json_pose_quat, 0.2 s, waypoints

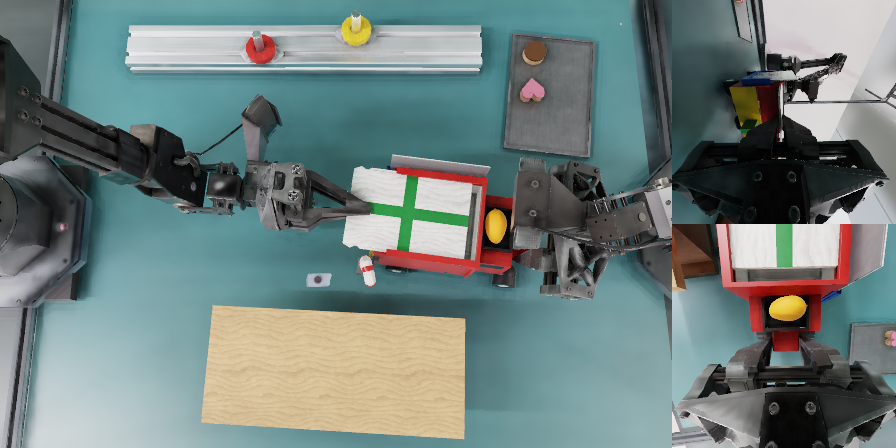R -15 -210 49, 5 41 -91, 99 -13 0, 40. L 14 -8 109, -9 -100 0, 0 0 100, 2. Camera -167 -9 796, 23 4 -97, 1 -100 -4
{"right": {"position": [-0.015, -0.210, 0.049], "rotation": [0.138, -0.735, -0.645, -0.158], "gripper": 0.040}, "left": {"position": [0.014, -0.008, 0.109], "rotation": [0.705, 0.707, -0.033, -0.030], "gripper": 0.002}}

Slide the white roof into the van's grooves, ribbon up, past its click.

{"right": {"rotation": [0.137, -0.735, -0.645, -0.158], "gripper": 0.024}, "left": {"position": [0.012, -0.020, 0.110], "rotation": [0.704, 0.709, -0.032, -0.031], "gripper": 0.000}}
